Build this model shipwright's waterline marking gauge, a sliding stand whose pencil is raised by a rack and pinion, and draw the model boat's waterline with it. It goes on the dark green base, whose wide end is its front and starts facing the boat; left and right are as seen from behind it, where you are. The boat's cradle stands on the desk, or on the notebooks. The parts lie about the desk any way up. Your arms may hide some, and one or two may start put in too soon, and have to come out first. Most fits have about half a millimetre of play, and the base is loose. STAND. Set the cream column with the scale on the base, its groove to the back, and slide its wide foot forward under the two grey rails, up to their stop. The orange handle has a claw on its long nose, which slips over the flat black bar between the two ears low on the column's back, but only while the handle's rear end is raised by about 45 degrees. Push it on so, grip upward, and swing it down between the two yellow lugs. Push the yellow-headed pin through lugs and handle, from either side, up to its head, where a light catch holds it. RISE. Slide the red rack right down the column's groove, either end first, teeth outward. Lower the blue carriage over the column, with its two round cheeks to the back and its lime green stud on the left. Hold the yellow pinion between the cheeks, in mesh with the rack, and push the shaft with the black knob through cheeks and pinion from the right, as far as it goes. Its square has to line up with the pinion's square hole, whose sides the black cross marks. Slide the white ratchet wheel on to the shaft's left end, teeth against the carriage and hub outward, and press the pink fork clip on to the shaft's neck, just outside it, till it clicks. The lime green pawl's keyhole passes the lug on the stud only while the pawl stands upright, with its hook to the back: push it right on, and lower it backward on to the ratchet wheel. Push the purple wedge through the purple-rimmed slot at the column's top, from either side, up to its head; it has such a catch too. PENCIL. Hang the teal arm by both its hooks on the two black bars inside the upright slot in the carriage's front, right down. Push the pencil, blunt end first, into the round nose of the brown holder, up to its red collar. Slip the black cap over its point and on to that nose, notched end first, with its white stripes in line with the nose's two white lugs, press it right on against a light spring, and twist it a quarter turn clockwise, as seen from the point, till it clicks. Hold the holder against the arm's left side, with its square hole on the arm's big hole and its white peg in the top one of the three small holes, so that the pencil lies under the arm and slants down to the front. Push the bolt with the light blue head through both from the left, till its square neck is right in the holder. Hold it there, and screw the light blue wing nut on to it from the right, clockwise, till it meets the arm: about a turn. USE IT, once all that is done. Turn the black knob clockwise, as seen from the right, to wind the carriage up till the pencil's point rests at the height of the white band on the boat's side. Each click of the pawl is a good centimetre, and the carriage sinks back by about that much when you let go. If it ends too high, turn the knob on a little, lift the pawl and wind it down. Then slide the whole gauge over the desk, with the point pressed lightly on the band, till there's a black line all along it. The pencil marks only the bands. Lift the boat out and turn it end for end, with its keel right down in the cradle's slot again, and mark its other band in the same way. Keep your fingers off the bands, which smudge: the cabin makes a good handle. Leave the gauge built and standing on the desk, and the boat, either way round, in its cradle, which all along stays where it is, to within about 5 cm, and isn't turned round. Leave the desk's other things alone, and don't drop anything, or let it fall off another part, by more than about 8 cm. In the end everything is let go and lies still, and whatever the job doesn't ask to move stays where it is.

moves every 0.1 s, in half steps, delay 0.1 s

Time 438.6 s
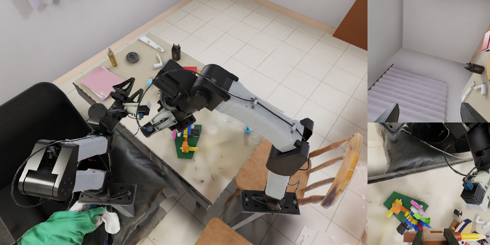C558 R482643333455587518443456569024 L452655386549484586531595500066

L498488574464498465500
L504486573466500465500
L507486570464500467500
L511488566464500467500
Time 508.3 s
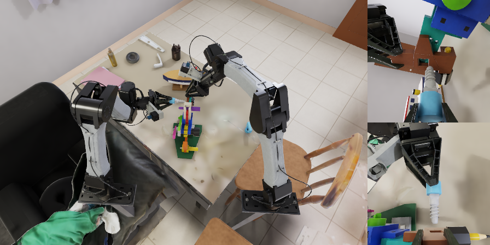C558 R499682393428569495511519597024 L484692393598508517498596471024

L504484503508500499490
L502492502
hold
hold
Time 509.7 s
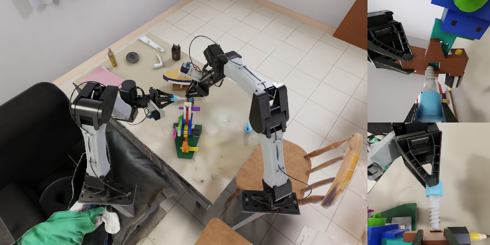C558 R499682393428569494511520597024 L485690394598506517498597477024

L508512499
L508512499
L506512499
L504512499
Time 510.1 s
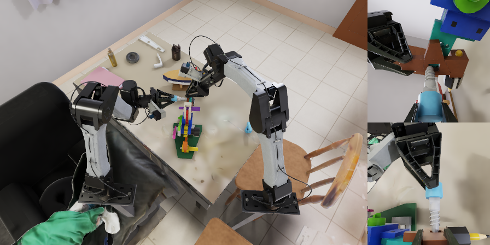C558 R499682393428569494511520597024 L486690394598506517498597476024

L504512499
L504512499
L504512499
L504512499
L504510499
L502510498
L500508498
L498506502
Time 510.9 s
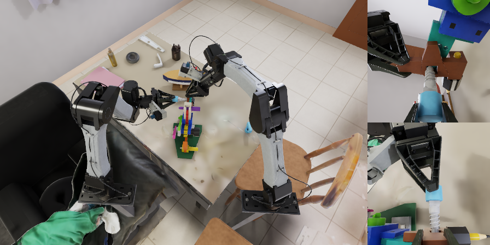C558 R499682393428569494511520597024 L487691393598507517497597475024

L496504501
L496502501
L496502501
L496502499
hold
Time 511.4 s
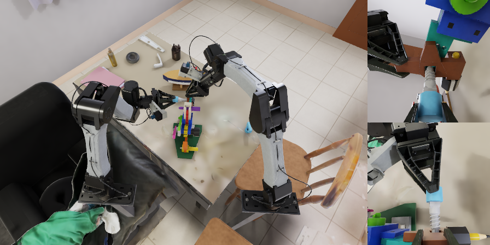C558 R499682393428569494511520597024 L487691393598507517497597475024

hold
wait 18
L500500502500498500490
L499500504
L497502504
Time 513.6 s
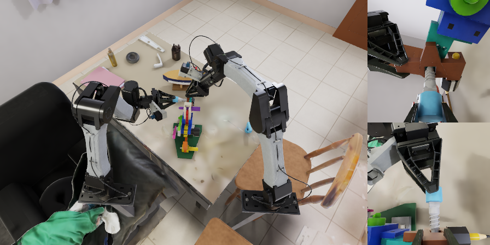C558 R499682393428569494511520597024 L487691393598507517497597475024

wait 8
L502504502498496500490
L502504502
L502504502
L502504500
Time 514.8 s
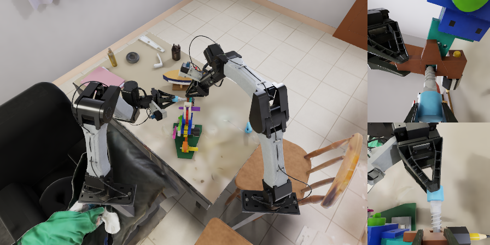C558 R499682393428569494511520597024 L486691394598507518498597475024

L502504498
L502504498
L502502498
hold
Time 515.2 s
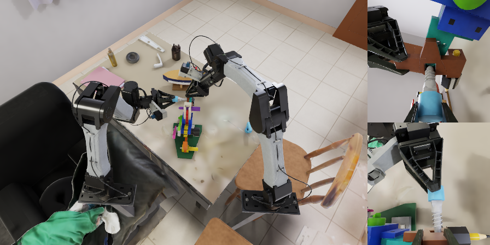C558 R499682393428569494511520597024 L486691394598507519498597474024

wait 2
L502500498
L503500496
L505500497
L505498497500502500490
L505498497
L506498497
L506496497
L506496497
L505498497
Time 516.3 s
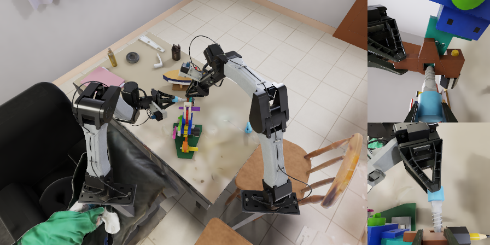C558 R499682393428569494511520597024 L487692394598507519498596473024

L502498498
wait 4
L504496499
L506496499
L508496499
L508496501
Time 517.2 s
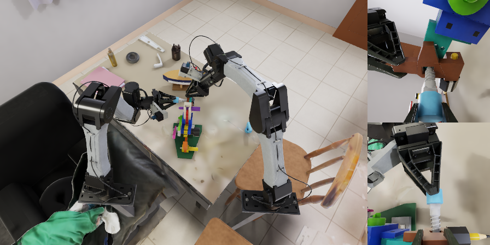C558 R499682393428569494511520597024 L488692393598507518498596473024

L510496503
L512496502
L514494502
L516494502
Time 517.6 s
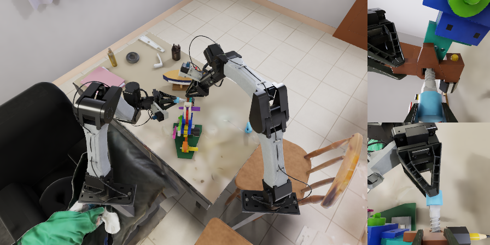C558 R499682393428570494512520597024 L488692393598507518498596473024

L516494502
L516494500
L514494500
L514494500
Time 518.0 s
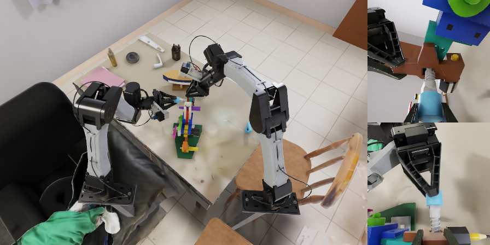C558 R499682393429570495512520597024 L488692393598508519498596473024

L514494500
L514494500
L512494500
L510494499
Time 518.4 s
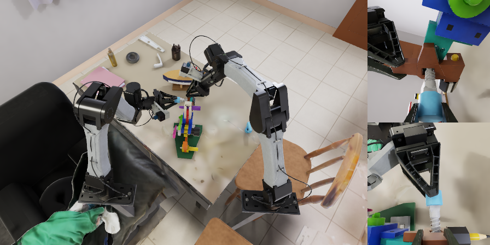C558 R500683393429570495513520597024 L489692394598508520498596473024

L508494497
R496498497 L506494497
R496498497 L505494497
R496498497 L505494497
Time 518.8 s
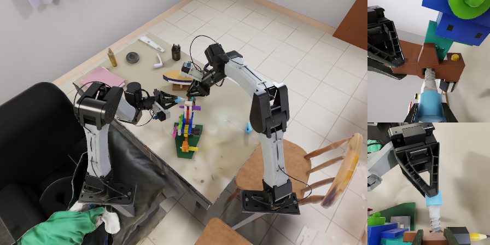C558 R500683394429570495513520597024 L489692394598508520498596473024

R496498497 L505494497
R496498497 L505496497
R496498497 L505496497
R496498497 L504496499
R494498497 L503496496
R496498497 L503496496
R495498495 L503496496
R495498495 L503496496
R497498495 L503496496
R496500497 L500496498500504500490
R498502498 L498496500498506498490
R500502500500500500490 L496496501498506498490
L494496503496506497490
L492496503496506497490
L489496505494506497490
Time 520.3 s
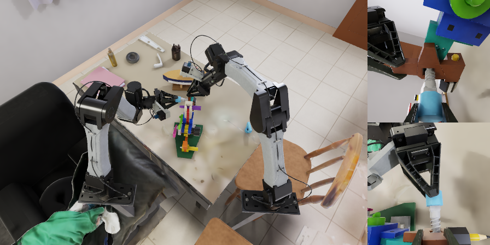C558 R499682394427569495512520597024 L491691394599506516498596473024

R508508501499502494490 L479508505492500499490
R517514506499506490490 L472510512494496499490
R517512508499506492490 L472510510494494501490
R515512506499506492490 L472510510496494501490
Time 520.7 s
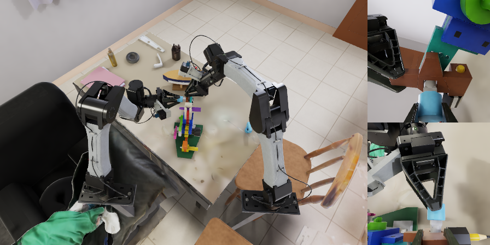C558 R498681393427568494510520598024 L492690393599506513498596472024

R513512506499504492490 L472510512496494501490
R511512506499504492490 L472510510496494501490
R509510505501504494490 L477508509
R507508505501502494490 L479508509
